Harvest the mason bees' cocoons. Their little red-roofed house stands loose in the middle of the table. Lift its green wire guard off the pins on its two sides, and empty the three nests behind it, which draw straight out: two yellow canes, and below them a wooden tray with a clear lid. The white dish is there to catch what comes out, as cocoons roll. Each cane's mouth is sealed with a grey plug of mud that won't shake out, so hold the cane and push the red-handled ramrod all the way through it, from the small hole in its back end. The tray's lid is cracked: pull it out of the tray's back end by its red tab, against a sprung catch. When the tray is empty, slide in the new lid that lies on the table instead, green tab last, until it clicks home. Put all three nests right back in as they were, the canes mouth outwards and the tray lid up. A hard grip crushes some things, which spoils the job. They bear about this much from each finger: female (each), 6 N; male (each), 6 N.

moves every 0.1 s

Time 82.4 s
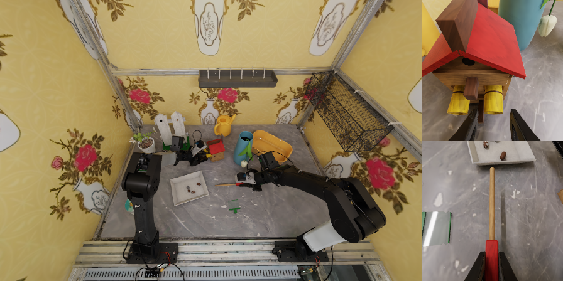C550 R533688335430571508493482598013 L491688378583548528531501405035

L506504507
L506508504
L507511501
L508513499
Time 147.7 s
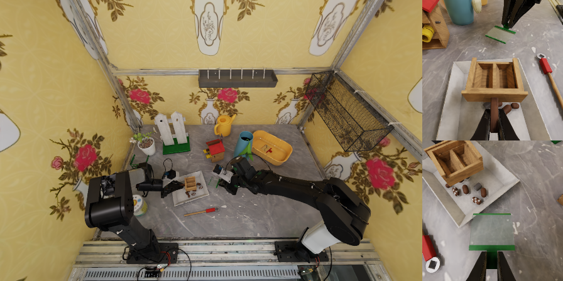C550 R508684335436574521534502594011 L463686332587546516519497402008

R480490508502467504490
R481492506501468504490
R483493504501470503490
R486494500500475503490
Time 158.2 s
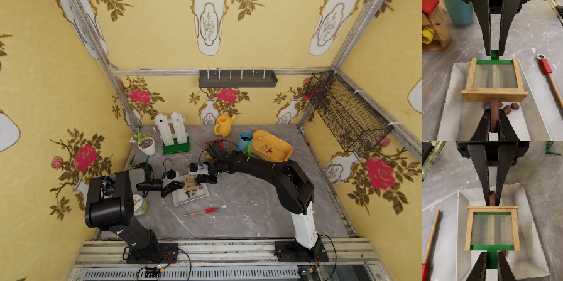C550 R480681336429569483480503598011 L463686332587546516519498402008

R502501501
R502501501
R502501501
hold
R501500500501501499515
R501500500501500499515
R501500500500500499513
L502500498
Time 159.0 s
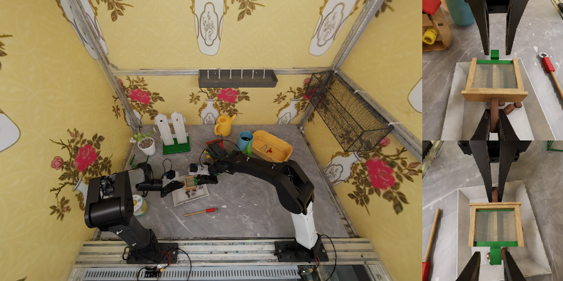C550 R481682335430570483480504598025 L462686333587546517519501402008

R499498501 L503500497497500500494
R498498501 L503500497497500500494
R498498501 L503500498
R498498502 L501500499
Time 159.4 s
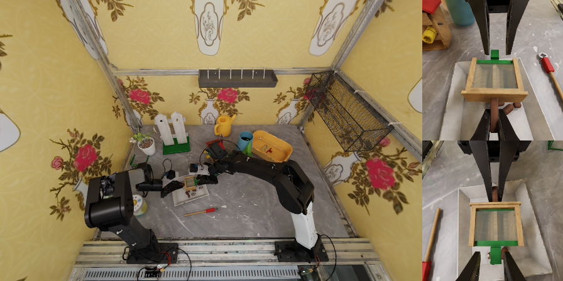C550 R481682335431570483480504598025 L462686333587546517519500402008

R499498502
R499498502
R498498501 L501497514499498500494
R498498501 L502495529500497500494
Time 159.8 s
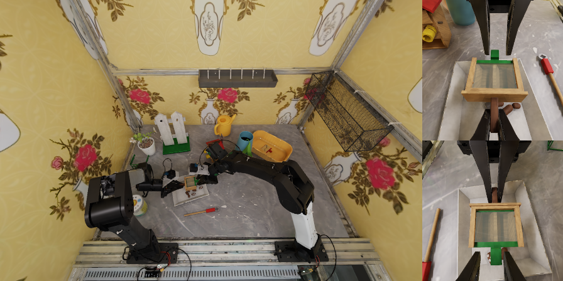C550 R481682336430570484481504598025 L463686333587546516520497402008

R498498501 L502493540502496500494
R505495500 L501491550503493501494
R508491493 L501489557504490502494
R509487486497497501500 L500487559505488502494
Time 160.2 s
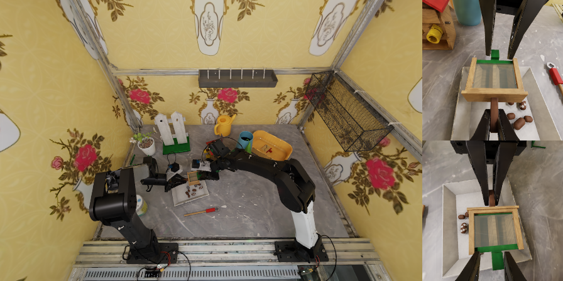C550 R483682343430571492486498599025 L466686340587546515522490403008

R513480481496496502500 L502491566505486504494
R516473475494496503500 L502495572504484506494
R516470468493494503500 L500499574504483508494
R511469465492497506500 L493509577507483510494
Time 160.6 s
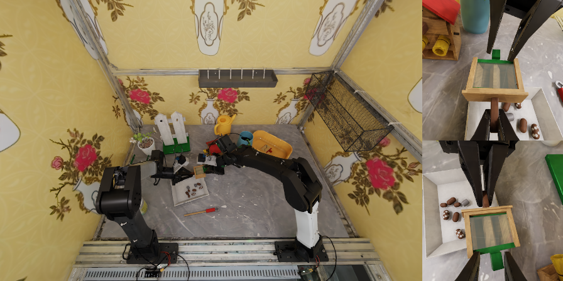C550 R491679351431573503495491599026 L474684348589543514524482405008

R505469462491499508500 L484521579511482512494
R498472455489496508500 L476522571512482513494
R498477466491499507500 L480515564514486510494
R506486495496510507494 L492511550515493505494
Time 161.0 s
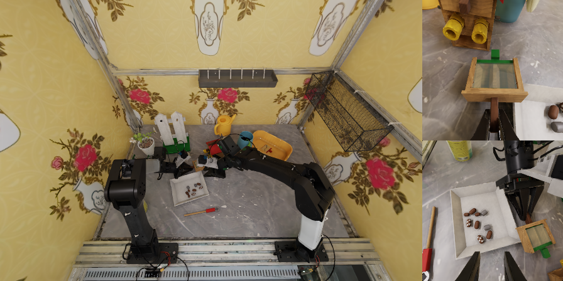C550 R490671341426568497493496600024 L471694362582552526538487408008

R513492510498518506494 L500515550516496502494
R513488520501523507500 L506514541514497502494
R510481529505526509500 L510508532512498502494
R510478532507527509493 L508498526511498503494
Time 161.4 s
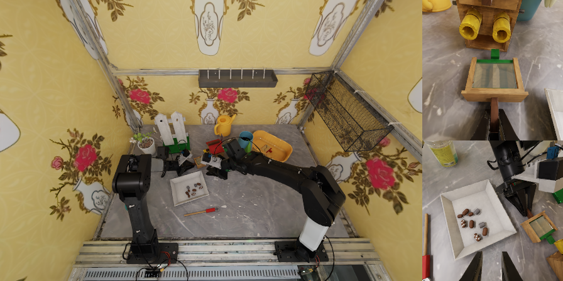C550 R493671344424565510511498599019 L473699370581549531539493408008

R510479533507528509493 L503498521508498503494
R510479533507528509500 L497498518507497503494
R511479532507529510500 L496498516507497503494
R512479530507529510494 L496498515507498503494
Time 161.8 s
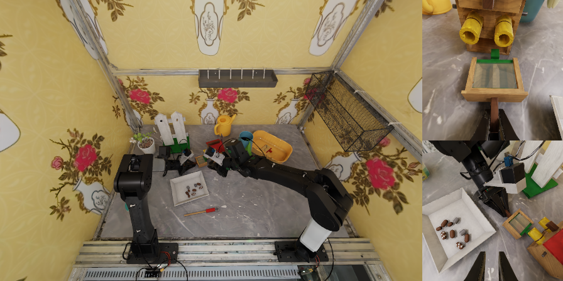C550 R495668351425560528532494595014 L474699371581549531539493408008

R513477530508529510494 L496498515507498503494
R514475531508529510500 L497498513506499502494
R513474530508529510500 L498498509504499501494
R514473528508529510493 L499498505
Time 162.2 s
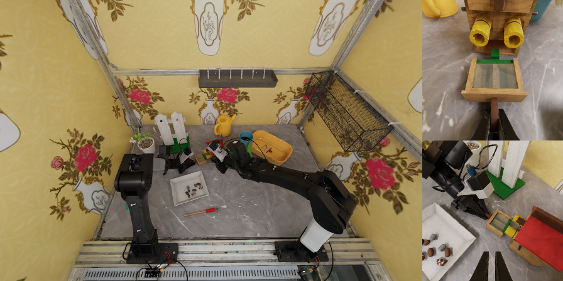C550 R499664360433553552557492582003 L473699374580550535541499409008

R516474527508529510493 L499498502
R518475527508529510500
R519475527508529511500
R519476528508530511500
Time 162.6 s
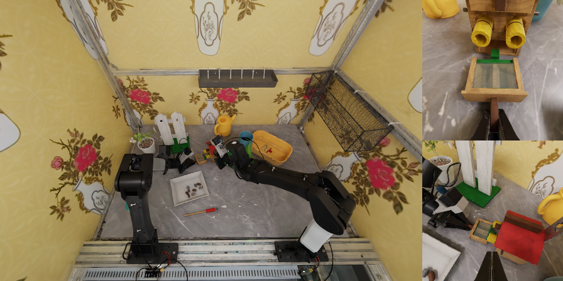C550 R502660366445546569575492565000 L473699375579550535541499409008

R518478528508530511500
R515484530508529510500
R511489532507526509500
R509495530506523508500
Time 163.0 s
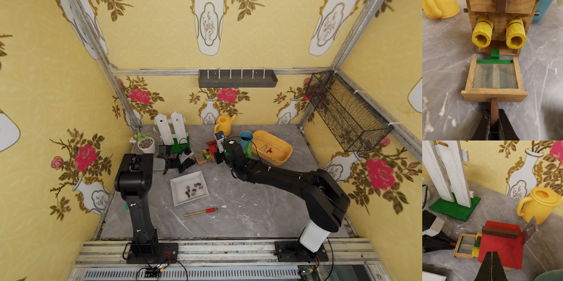C550 R505657374459539583588494546000 L473699375579549536541500409008

R507499524505517506500
R505499518504512505500
R503498515504508504500
R502498514504506504500
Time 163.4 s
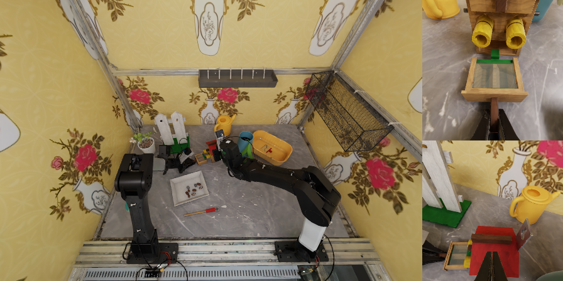C550 R505659378466537586592495539000 L473699375579549536541500409008

R502499514504506504500
R502500514503505503500
R502500513503505503500
R503498511503505503500
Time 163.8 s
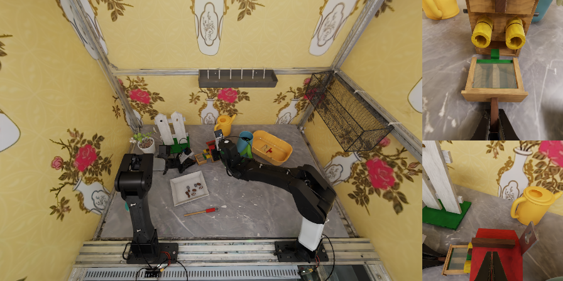C550 R504660379466537587592495538000 L473699375580549535541499409008

R504497509503505503500
R505496508503505503500
R505496508503505503500
R505496508503504503500
R505497508502504503500
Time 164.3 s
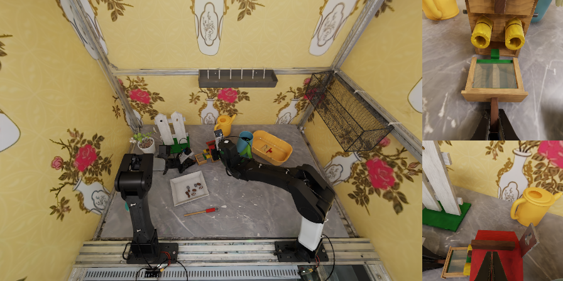C550 R503660380466536587592495538000 L473699375580549535541499409008

R505497507502504502500
R504498504501503502500
R502498502
hold
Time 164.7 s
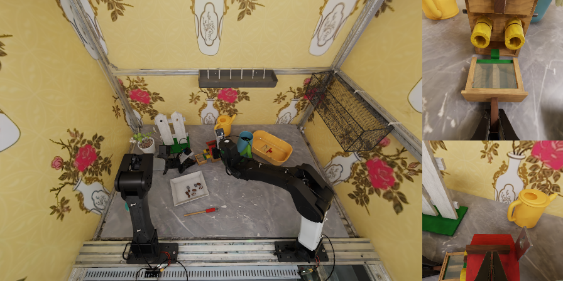C550 R505659382468534589594497535000 L473699374580549535541499409008

hold
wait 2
R496504507 L506500501
R493508514 L511500502500499501494
R490511520499499501500 L514499505
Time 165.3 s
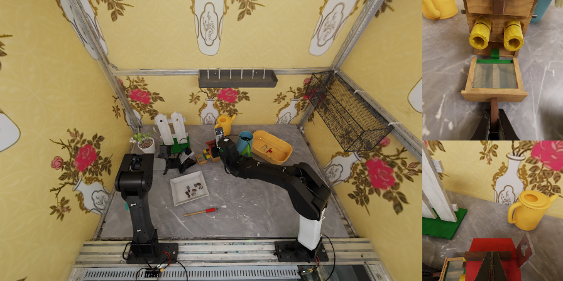C550 R504660385469533589594497533000 L475699374580549534540498408008

R489513520 L516499509
R491509512498498501500 L511499511502497502494
R493504504498497501500 L506500513502497502494
R495505498499497501500 L502500511502497502494
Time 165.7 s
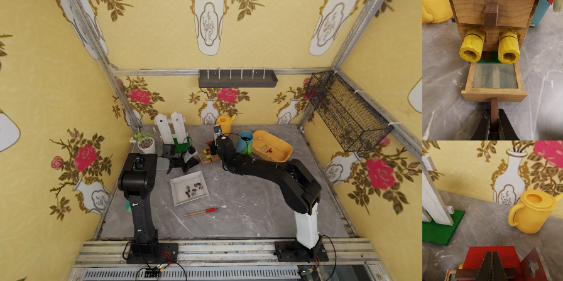C550 R502662389470533589594498533000 L479698375581549533540497408008

R496510498 L500500510502497502494
R497517496497498498500 L499500507502497502494
R499525495495497497500 L499500507502497502494
R500528493493497495500 L499500507503498502494
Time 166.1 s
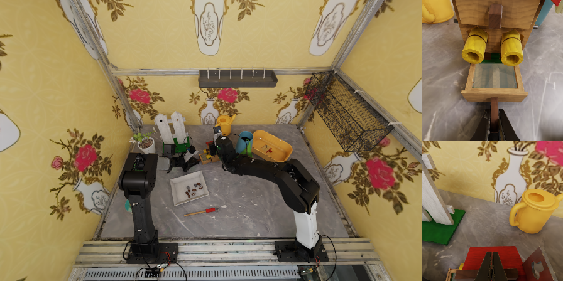C550 R502664390469533589594498533000 L479698376580549534540497409008

R500525493494497496500 L499500506503498502494
R501527492493498495500 L499500505503498502494
R502530491492498494500 L499500504
R503533491492498494500 L499501502
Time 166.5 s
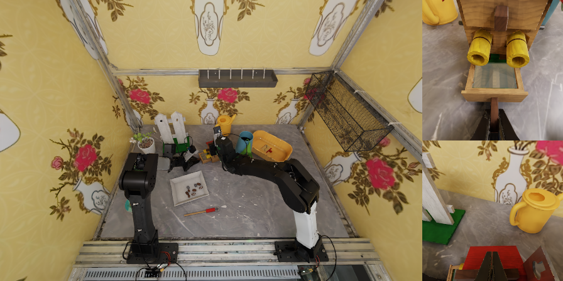C550 R502664390469533589594499533000 L479698377579550536542500409008

R503535490491497493500
R503538489490497492500
R504541488489497492500
R504542489489498492500
R504542489489498491500 L500501498
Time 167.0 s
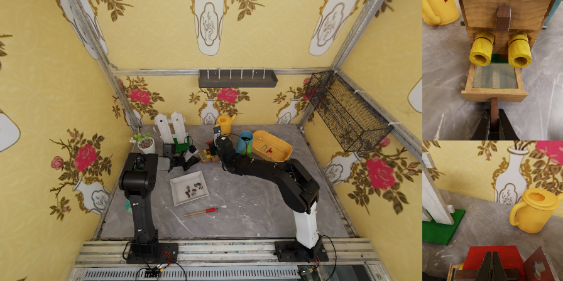C550 R502664390469533589594499533000 L479698378578550537542501409008

R505541489490498491500 L500501498
R504541489490497491500
R504542489489497491500
R504541489489497491500
R504541489490498491500
R505540489490498491500
R505540489490498491500
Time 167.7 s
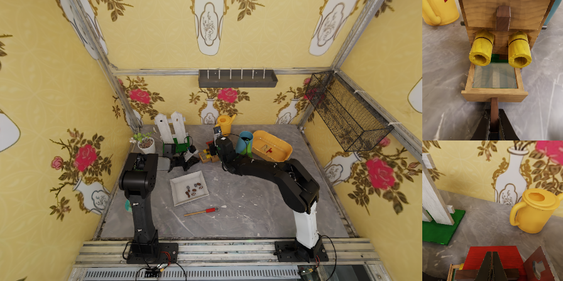C550 R502664390469533589594499533000 L479698378578550537542501409008

R504540489490498491500
R504539489490498491500
R504540489490498491500
R505540489489498491500 L503501498499501500494
R505540489489498491500 L506500497499502500494
R504540489489498491500 L509500496
R504539489490498491500 L511500495499503500494
